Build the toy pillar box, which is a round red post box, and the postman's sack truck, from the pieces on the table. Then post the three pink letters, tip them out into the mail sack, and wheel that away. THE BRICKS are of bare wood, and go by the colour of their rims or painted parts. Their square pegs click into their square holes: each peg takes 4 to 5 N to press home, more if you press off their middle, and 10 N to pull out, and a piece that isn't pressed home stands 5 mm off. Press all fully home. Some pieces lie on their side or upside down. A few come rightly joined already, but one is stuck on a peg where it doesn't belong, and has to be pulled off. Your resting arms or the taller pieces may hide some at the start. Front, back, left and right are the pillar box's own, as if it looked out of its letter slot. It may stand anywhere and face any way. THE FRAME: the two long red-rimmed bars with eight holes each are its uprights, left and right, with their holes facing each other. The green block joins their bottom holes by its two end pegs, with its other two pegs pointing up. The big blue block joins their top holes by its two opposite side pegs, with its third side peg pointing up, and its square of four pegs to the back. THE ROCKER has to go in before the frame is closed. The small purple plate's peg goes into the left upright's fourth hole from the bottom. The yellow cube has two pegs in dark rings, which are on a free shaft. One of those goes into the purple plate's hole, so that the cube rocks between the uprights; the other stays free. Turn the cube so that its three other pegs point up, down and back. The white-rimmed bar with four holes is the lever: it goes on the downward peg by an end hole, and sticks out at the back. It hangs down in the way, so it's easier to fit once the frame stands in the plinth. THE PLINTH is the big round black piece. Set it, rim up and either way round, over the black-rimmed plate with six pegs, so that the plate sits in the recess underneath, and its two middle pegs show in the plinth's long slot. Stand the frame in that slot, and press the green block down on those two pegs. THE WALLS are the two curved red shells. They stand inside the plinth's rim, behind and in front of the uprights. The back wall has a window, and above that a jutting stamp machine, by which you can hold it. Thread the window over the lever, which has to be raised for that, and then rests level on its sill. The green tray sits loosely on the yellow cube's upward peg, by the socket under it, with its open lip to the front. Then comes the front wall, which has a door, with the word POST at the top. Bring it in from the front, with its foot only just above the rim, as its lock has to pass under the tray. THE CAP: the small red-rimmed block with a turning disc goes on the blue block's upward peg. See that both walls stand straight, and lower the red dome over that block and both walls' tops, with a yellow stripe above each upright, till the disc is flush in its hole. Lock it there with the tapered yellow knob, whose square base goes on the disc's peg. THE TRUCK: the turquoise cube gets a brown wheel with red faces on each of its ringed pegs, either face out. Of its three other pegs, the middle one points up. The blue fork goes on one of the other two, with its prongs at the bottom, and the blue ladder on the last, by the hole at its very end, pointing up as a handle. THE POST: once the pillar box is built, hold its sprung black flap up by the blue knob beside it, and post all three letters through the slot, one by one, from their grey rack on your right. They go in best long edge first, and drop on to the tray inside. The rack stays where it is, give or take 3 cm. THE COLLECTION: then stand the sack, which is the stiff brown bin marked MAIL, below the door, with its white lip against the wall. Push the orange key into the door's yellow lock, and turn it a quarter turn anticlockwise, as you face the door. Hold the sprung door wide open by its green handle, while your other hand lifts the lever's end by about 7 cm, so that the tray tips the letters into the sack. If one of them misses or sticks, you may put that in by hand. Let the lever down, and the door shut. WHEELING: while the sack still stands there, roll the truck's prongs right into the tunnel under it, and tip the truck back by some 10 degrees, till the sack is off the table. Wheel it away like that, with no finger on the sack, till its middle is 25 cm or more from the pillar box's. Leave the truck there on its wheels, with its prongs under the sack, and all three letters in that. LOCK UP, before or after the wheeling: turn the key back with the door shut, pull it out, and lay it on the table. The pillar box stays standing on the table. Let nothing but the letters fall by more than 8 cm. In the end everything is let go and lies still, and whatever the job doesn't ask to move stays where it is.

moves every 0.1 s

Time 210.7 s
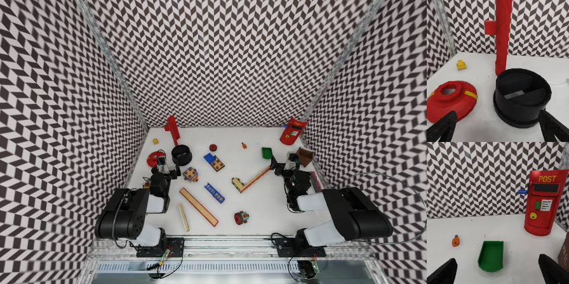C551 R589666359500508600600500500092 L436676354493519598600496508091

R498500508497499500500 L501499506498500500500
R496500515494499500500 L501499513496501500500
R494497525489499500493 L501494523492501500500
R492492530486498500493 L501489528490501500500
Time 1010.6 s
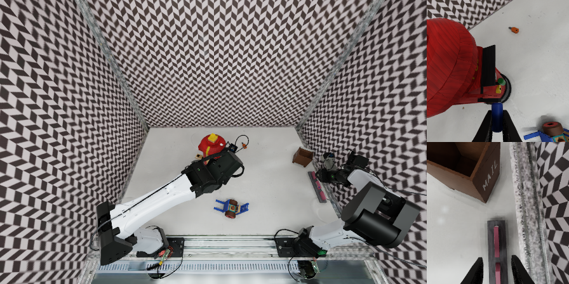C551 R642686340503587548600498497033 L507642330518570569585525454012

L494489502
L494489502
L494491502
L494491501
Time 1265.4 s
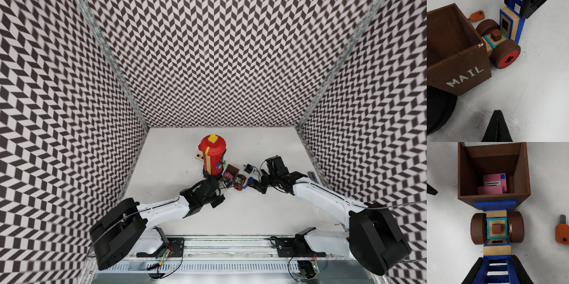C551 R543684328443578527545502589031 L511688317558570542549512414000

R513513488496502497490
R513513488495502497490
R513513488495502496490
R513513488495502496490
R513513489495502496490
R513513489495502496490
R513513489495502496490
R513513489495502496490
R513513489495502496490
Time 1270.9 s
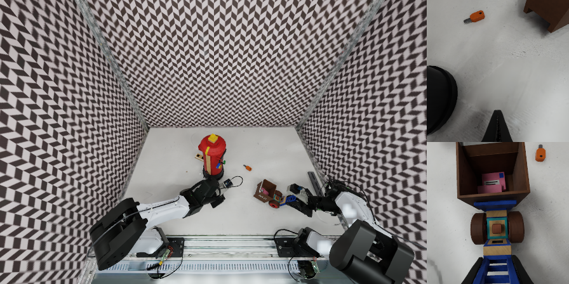C551 R586684305441575530547502588031 L511688317558570542549512414000

R506504495495498495490
R506504495495498495490
R505504495496499496490
R505504496496499496490
R502502498497499497490
R498500500499500499490
R499500501499500498490
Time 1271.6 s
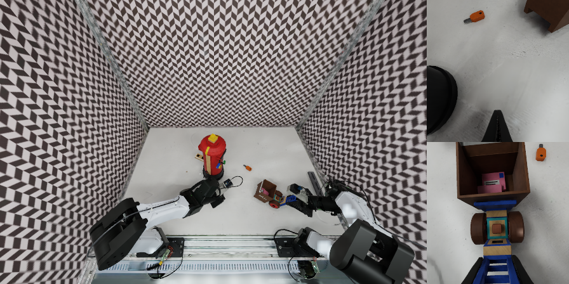C551 R586684305441575529547502588031 L511688317558570542549512414000

R499500501498500497490
R498500501498500496490
R498499501497500495490
R498498502496501494490
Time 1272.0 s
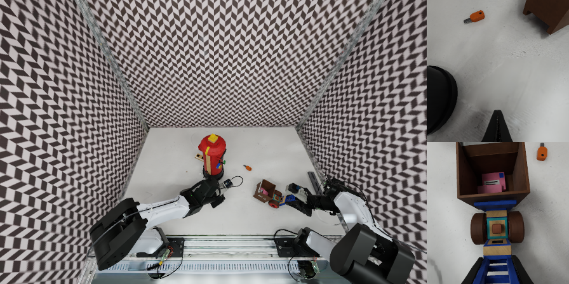C551 R585684306443577529547502588031 L511688317558570542549512414000

R498498502496501493490
R498497502495501492490
R499497502495501491490
R499497502494501491490
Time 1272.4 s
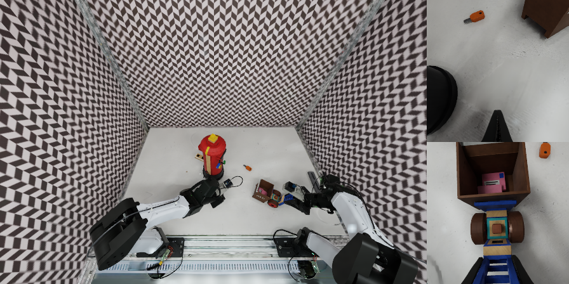C551 R584684306447581527546501589031 L511688317558570542549512414000

R499496502494502491490
R500496502495502491490
R500497502495502491490
R500497502496502493490
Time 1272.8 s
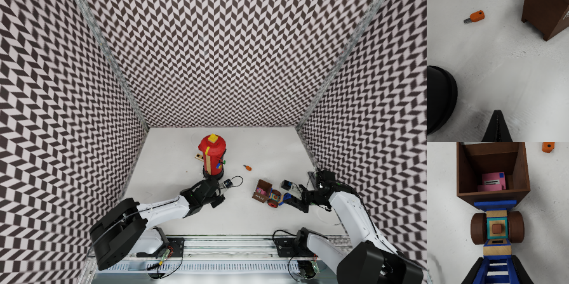C551 R583683307454586523546501589031 L511688317558570542549512414000

R500497502496502493490
R500497502497502494490
R500497502497502494490
R501497501498501495490
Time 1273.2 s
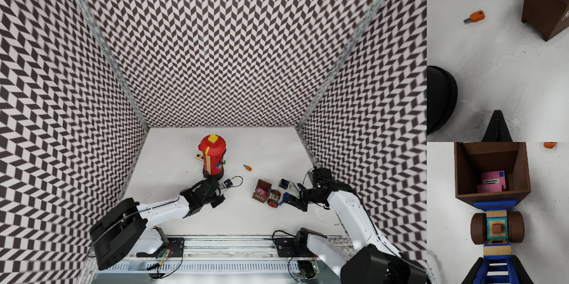C551 R582682307458589520547502588031 L511688317558570542549512414000

R501497502498501496490
R501498501499501497490
R501498501499501497490
R501498501
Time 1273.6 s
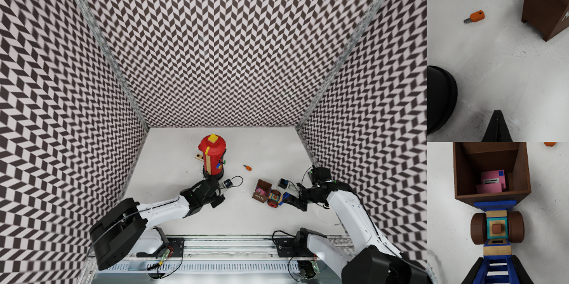C551 R582682307459589520547502588031 L511688317558570542549512414000

R501498501
R502498501
R502498501
R502498501
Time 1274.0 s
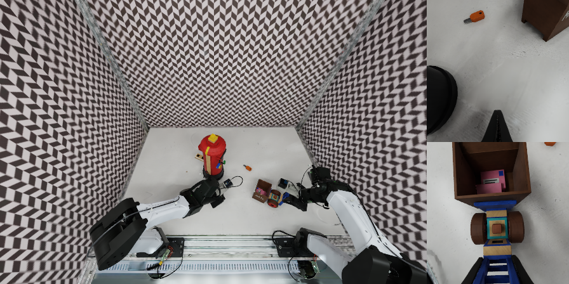C551 R582682307460589520547502588031 L511688317558570542549512414000

R502498501
R502498501500500498540
R501498501500500499540
R500498502501500500538
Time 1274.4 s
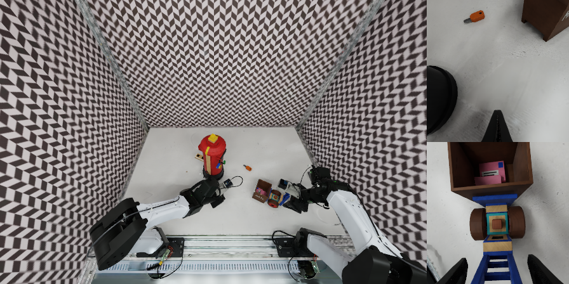C551 R584683306464592517548502587070 L511688317558570542549512414000

R497496505502499502508
R495495506503499503500
R495495507504499503500
R494494508505499503500
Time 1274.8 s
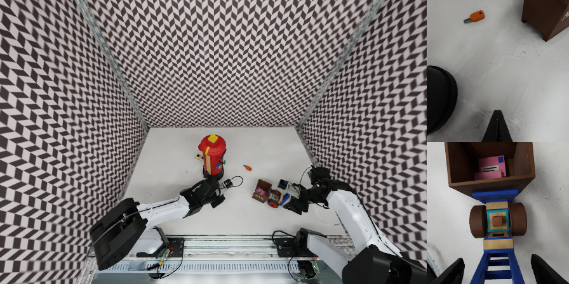C551 R584684305465592516549503587075 L511688317558570542549512414000

R494494508505499504500
R494493508505498504500
R494493508505498504500
R494493508505498504500
R494493508505498504500
R494493508505498504500
R494493508505498504500
R494494508505498504500
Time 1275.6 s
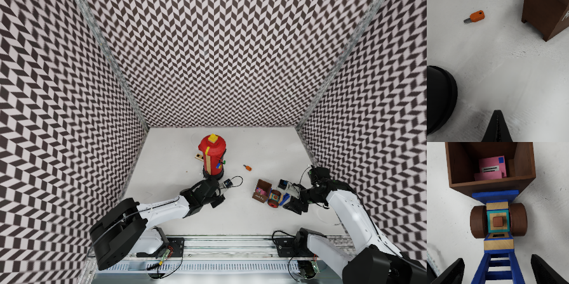C551 R584684306465592516549504587075 L511688317558570542549512414000

R495494508505499503500
R496495507504499502500
R497495506504499502500
R498495506504499502500
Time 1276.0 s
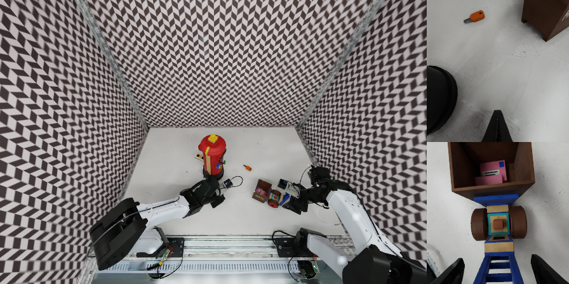C551 R583683306463592517549504587075 L511688317558570542549512414000

R498496506504499502500
R498496506504499501500
R499496506504499501500
R499496506504499501500
R499496505503499501500
R499496506504499501500
R499496505504499501500
R499496505503499501500
R499496505503499501500
R499496505503499501500
R499497505503499501500
R498497505503499501500
R499497504503499501500
R499497504503500501500
R501496502502500501500
R503494500500500500500
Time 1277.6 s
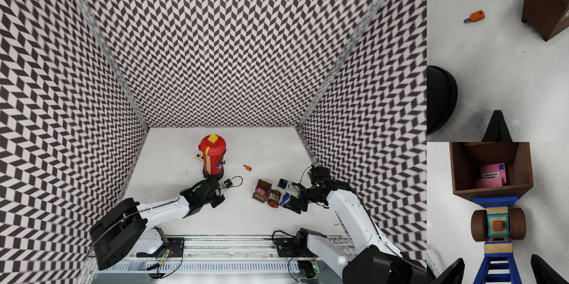C551 R583682306463591517548503588075 L511688317558570542549512414000

R504491499 L495495501
R505488497501500501500 L491491502
R506487495 L484483502500499500521
R505485494 L480475502500500500521
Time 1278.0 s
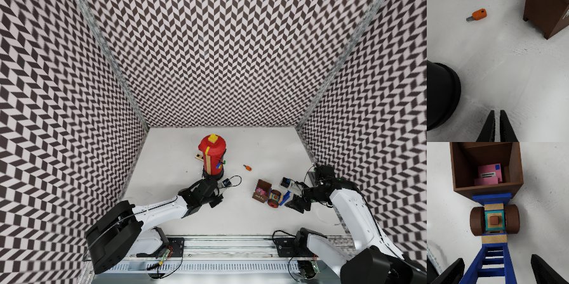C551 R585680307463591518549502587075 L509687317557571542549512414007

R504480494501498502500 L473469499500500500540
R505478493501498503500 L469467495499501500535
R505474493501498503500 L469468492499502500540
R504471493501498503500 L471472489499503501530
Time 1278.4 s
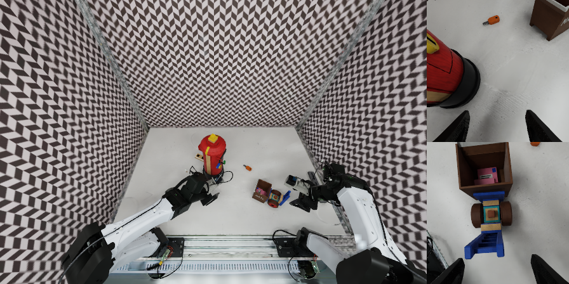C551 R589672307463591521549500587075 L499676317557569545552513416069

R501471496500497503500 L476479486498504501517
R499473498499498504500 L478483485498504501500
R496477499498498504500 L482485486498503501500
R495480499497499504500 L484485488
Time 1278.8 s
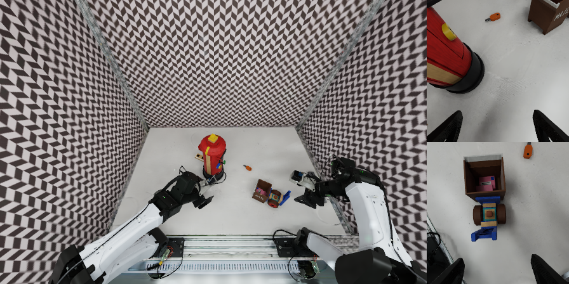C551 R590663308462590522548499588075 L492672313556570544551513415079

R495483498497499503500 L487486489
R496485499498500503500 L488486491
R495488499498500503500 L490487491
R495489499498500502500 L492487493
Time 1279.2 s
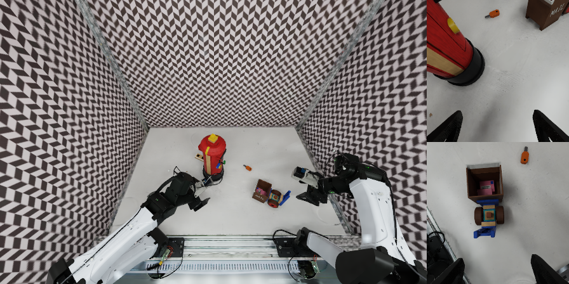C551 R590658309462590522548499588075 L488669310556571543550512414079

R495490499498499502500 L494488493
R496491499498500502500 L494488494
R496493499498500502500 L495488495
R496494499498501502500 L496488497
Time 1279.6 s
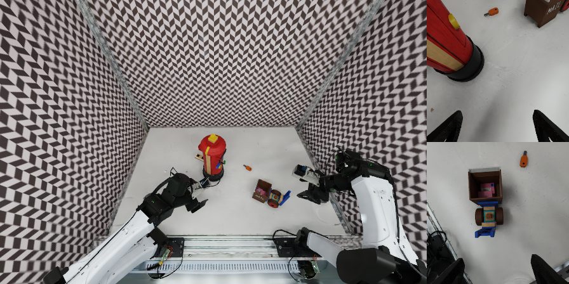C551 R590655309462590521547499588075 L486669309555572542550512414079

R496495499498501502500 L497488497501501497500
R497495499498501502500 L498489497501501497500
R497497499498501502500 L499489498502501497500
R497498498498501502500 L500490499
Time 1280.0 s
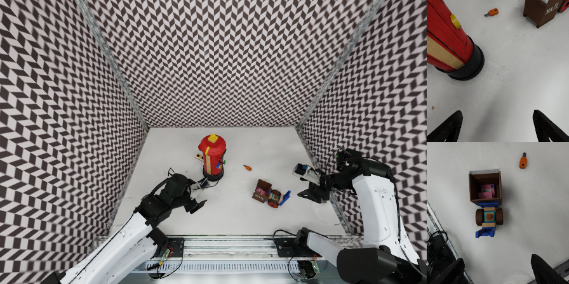C551 R589654310461590521547499588075 L485668308556571543550512414079

R497500498498501502500 L500491500
R497500498 L501492500
R497500499 L501492500
R497499499 L501492501
R497499499 L501492501
R497499499 L501492501
R497500499 L501492501
R497500499 L501492501
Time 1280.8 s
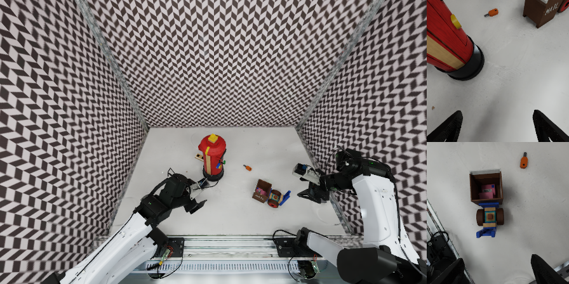C551 R589654310461590521547500588075 L485667308556571542550512414079

R498500499 L501492500
R498500499 L501493500
R498500499 L501496500
R498500499 L500498500
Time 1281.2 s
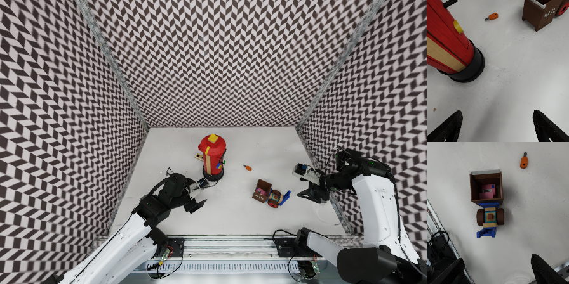C551 R589654309461590520547501588075 L485666308557570543550512414079

R498500499
R498500499
hold
hold
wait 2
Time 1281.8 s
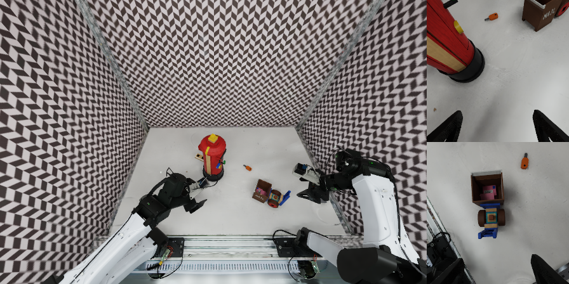C551 R589654309460589520548501588075 L485666308558570543550512414079

hold
hold
hold
hold
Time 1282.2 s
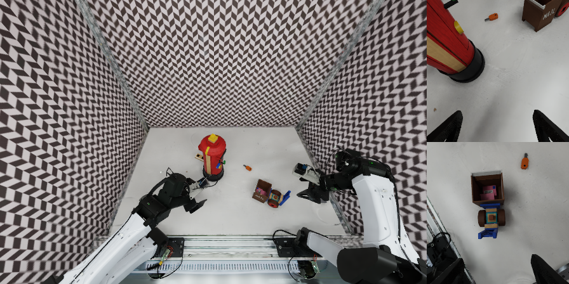C551 R589654309460589520548502588075 L485666308558570543550512414079

hold
hold
hold
hold
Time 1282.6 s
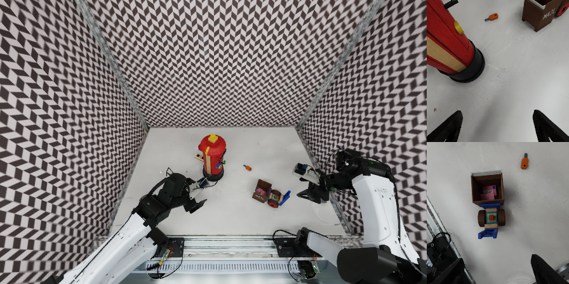C551 R589654309460589520548502588075 L485666308558570543550512414079

hold
hold
hold
hold
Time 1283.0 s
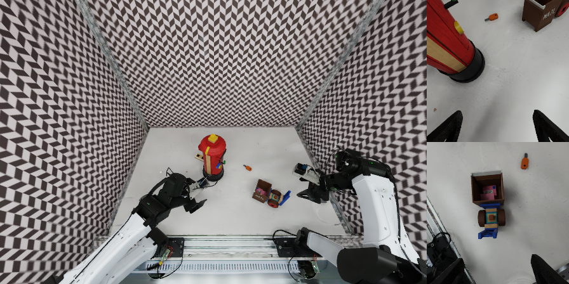C551 R589654309460589520548502588075 L485666308558570543550512414079

done
